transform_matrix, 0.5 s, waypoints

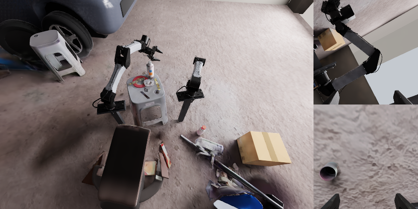R 183 -462 -366, -14 -22 -97, -99 -2 15, 72. L 410 -145 93, -30 -88 -38, 76 -46 46, 72. Camera -519 50 820, 51 -9 -86, -18 -98 -1
right matrix: 0.053 -0.989 -0.137 0.183 -0.975 -0.021 -0.223 -0.462 0.218 0.146 -0.965 -0.366; gripper: 0.072
left matrix: 0.576 0.761 -0.299 0.410 0.150 -0.457 -0.876 -0.145 -0.804 0.460 -0.378 0.093; gripper: 0.072

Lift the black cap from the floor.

right matrix: 0.305 -0.951 0.043 0.238 -0.937 -0.308 -0.164 -0.452 0.170 0.010 -0.985 -0.381; gripper: 0.071
left matrix: 0.566 0.745 -0.352 0.409 0.022 -0.440 -0.898 -0.146 -0.824 0.501 -0.266 0.112; gripper: 0.071
